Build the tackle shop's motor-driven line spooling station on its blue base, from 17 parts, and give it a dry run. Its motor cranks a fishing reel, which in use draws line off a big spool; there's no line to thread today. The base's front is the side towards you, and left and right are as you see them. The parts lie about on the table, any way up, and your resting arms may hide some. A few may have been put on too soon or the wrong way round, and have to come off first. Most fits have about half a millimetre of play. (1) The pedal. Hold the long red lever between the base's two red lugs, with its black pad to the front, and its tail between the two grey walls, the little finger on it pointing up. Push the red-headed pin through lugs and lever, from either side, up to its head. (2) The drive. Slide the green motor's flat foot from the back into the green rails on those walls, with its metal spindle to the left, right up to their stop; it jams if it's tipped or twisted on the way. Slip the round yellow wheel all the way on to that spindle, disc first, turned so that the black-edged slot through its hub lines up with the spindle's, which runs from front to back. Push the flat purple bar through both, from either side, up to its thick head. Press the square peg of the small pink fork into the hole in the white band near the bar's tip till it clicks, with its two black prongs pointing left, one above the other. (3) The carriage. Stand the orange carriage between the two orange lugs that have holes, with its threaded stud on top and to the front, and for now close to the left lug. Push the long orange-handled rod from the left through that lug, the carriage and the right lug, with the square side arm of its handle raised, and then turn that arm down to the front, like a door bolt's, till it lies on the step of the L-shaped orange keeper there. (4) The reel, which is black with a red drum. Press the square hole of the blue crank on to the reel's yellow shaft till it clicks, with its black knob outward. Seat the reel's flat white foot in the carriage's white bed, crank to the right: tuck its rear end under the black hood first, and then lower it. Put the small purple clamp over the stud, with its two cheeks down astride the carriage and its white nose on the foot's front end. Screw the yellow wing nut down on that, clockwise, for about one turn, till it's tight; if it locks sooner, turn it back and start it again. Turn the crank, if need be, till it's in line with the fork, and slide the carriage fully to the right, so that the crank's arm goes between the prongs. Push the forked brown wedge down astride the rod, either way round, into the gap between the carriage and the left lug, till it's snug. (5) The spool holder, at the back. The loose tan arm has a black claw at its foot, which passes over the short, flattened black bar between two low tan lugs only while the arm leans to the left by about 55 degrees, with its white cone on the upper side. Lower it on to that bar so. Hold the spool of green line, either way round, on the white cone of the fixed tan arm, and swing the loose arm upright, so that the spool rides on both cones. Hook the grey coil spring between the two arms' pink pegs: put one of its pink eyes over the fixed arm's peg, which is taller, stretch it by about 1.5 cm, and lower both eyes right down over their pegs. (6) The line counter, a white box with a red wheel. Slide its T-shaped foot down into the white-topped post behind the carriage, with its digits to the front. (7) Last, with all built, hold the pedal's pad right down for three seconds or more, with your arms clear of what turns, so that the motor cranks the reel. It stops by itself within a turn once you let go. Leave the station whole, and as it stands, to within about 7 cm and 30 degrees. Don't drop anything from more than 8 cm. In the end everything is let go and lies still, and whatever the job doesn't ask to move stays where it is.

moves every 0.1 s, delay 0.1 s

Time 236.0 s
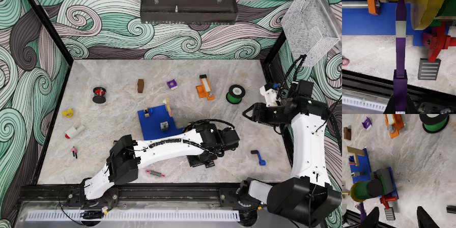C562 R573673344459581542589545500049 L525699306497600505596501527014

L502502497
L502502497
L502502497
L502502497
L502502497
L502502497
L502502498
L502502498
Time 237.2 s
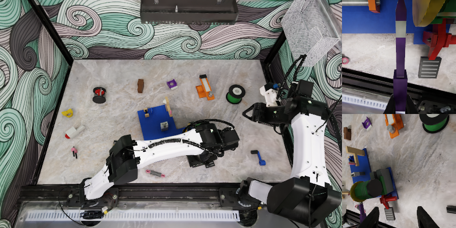C562 R573673344459581542589545500049 L525699306498600503596501527013

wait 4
L498499500
L497498500500499500490
L497498500
L498496500
L499494501
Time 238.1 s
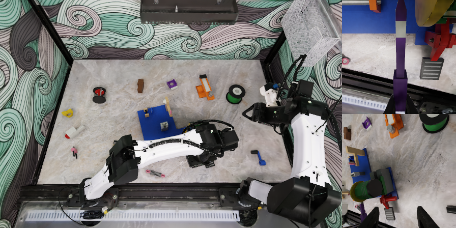C562 R573673344459581542589545500049 L525700306497600503596502527013

L499493501
L499493501
L500493501
L500493501
L500493501
L500493501
L500493501
L500494501
L500497501
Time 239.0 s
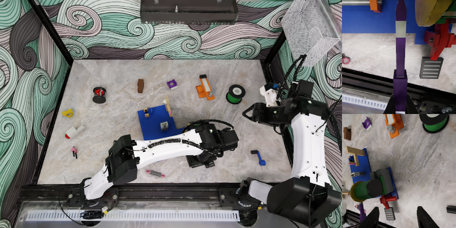C562 R573673344459581542589545500049 L524699306498600503596502527013

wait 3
L499499502
L499499502
L499499503
L499499503
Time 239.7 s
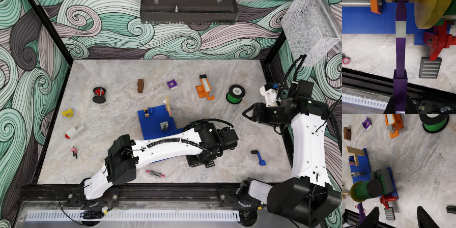C562 R573673344459581542589545500049 L524698306498600503596501528013

L499499503
L499499503
L499499503
L499499502
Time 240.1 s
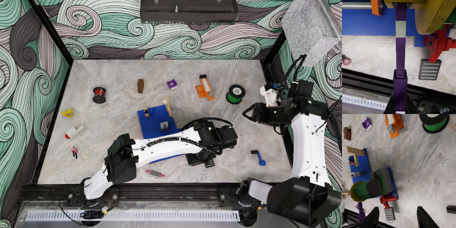C562 R573673344459581542589545500049 L524698307498600503596501528013

L500499502
hold
hold
hold
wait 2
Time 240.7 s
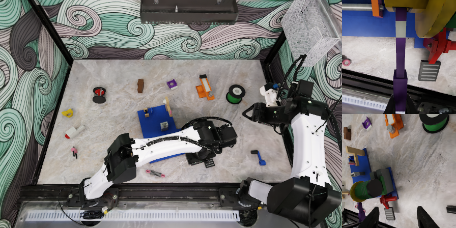C562 R573673344459581542589545500049 L524698308498600503596501529013

hold
hold
hold
hold
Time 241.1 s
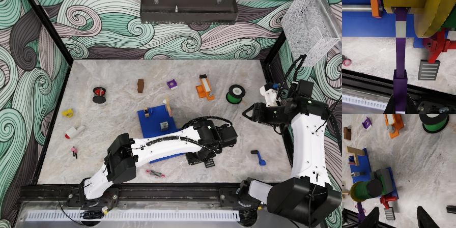C562 R573673344459581542589545500049 L524698308498600503596501528013

hold
L501501501
L503501501500501499490
L504502501
L504503500
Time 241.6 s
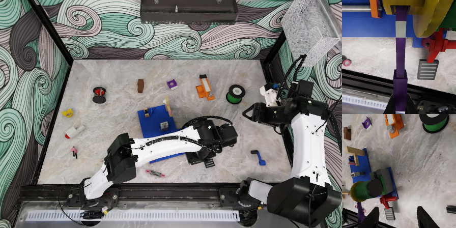C562 R573673344459581542589545500049 L524697308499600503596500527013

L506504500
L506505501
L506507500
L505510500
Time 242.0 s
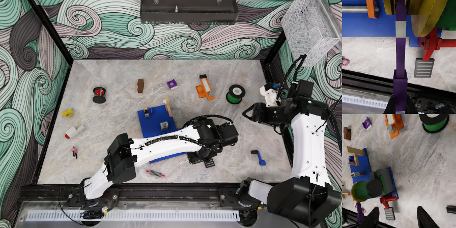C562 R573673344459581542589545500049 L525695308501600504596498527013

L504512500500501502490
L505513500
L504513500
L503513500
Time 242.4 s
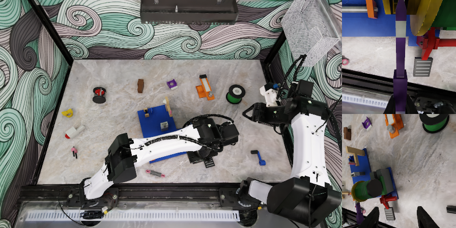C562 R573673344459581542589545500049 L526695308501600504596498527013

L503513500
L503513500
L503514500
L503513500
L503513500
L503512500
L503509500
L503504500
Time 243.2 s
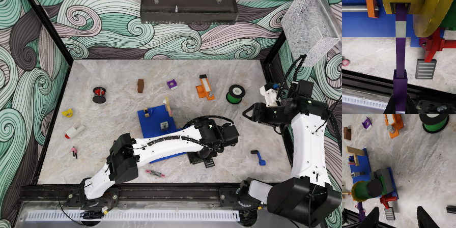C562 R573673344459581542589545500049 L525698308498600503596501527013

L503500500
L502499501
L502499501
L502499501
L502499501
L502499502
L502499502
L502499501
L502499501
L502499501
L502499502
L502499501
L502499501
L502499501
L502499501
L502499501
L501499501
L500500502500499500490
L499500502
L499500503
L498500503
L498500504500500501490
L498500505
L497500507
L497500508
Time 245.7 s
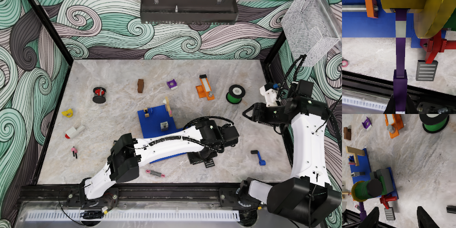C562 R573673344459581542589545500049 L525698308498600503596501527013

L497500510
L496500511
L496500512
L496500512
L496500512
L496500512
L496500512
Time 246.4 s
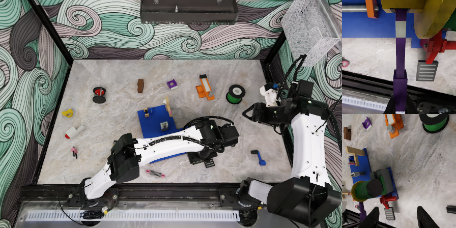C562 R573673344459581542589545500049 L525698308498600503596501527013

L497500511
L498500508
hold
L501499494
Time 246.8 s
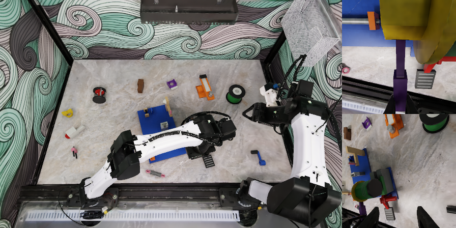C562 R573673344459581542589545500049 L524699313497600504596501528013

L501499494
L500499494
L500499496
L500499496
L500499497
L500499497
L500499497
L499499497
L499499497
L499499497
L499499497
L499499498
hold
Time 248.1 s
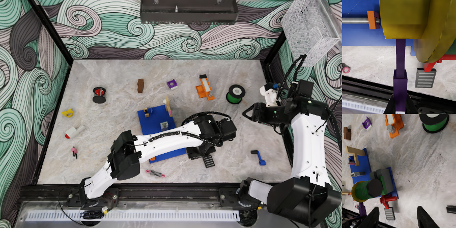C562 R573673344459581542589545500049 L524699313497600504596502527013

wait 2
L498500502
L497500505499501498490
L496500509
L495500512
L495499514500500499490
L494499517
L494500520
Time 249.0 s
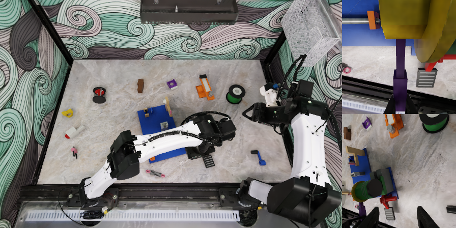C562 R573673344459581542589545500049 L524699313497600503597502526013

L494500522
L495500518
L495500519
L494501522
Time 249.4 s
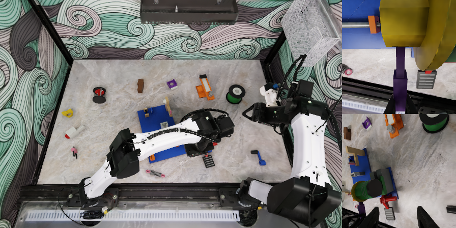C562 R573673344459581542589545500049 L523698314498600502597502525013

L495501521
L495501520503499499490
L495501516
L495501515
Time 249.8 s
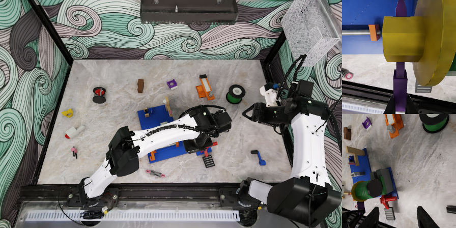C562 R573673344459581542589545500049 L522698318499600502597501526013

L495501516503499500490
L495501516503498500490
L496501514503498500490
L496501513503498501490
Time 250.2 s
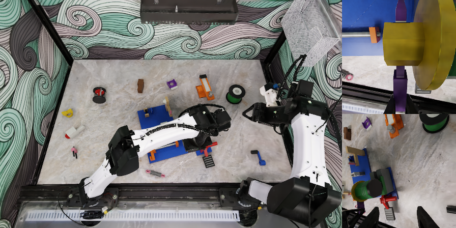C562 R573673344459581542589545500049 L522698319499600502597501526013

L496501512503499501490
L496501513503498501490
L496501513503498501490
L496501512503499501490
L497501509
L498501505
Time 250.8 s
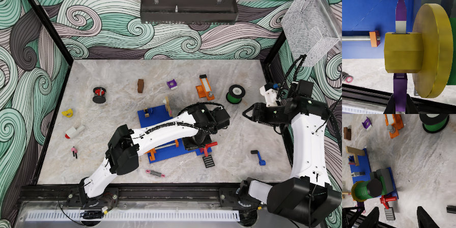C562 R573673344459581542589545500049 L522698321499600503596500527013

L498501502
L499501502
L499500500
hold
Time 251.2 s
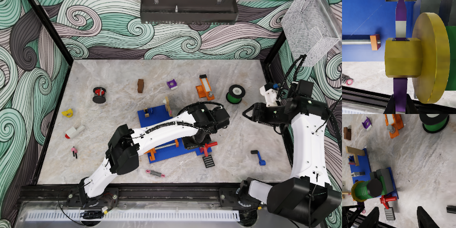C562 R573673344459581542589545500049 L521698322499600505596500526013

hold
L499500500500500500516
L500500500500500500516
L500500500500500500514
L498500497
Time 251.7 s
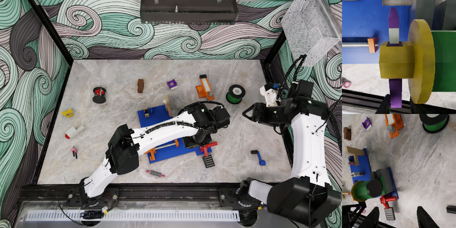C562 R573673344459581542589545500049 L522698323500600507596498526028

L497501495
L497502495
L493495493497500503500
L489488490496500505500
L490478492496501503500
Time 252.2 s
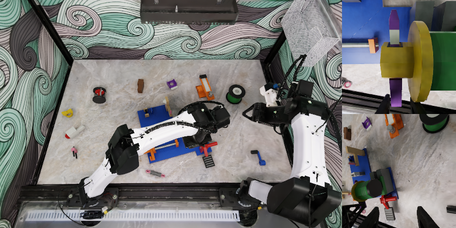C562 R573673344459581542589545500049 L522697323499600507596499526028

L492472495496501502500
L478471503493505500500
L463471510490508498500
L452476511488508498500
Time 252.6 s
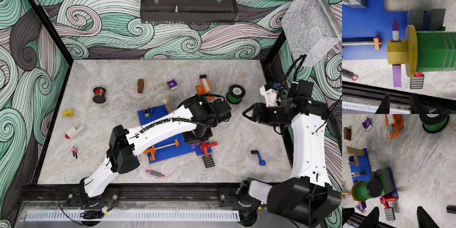C562 R573673344459581542589545500049 L520688325501600505597498524028

L451470509490507495500
L459467502492507493500
L462471495493508492500
L461476493493508492500
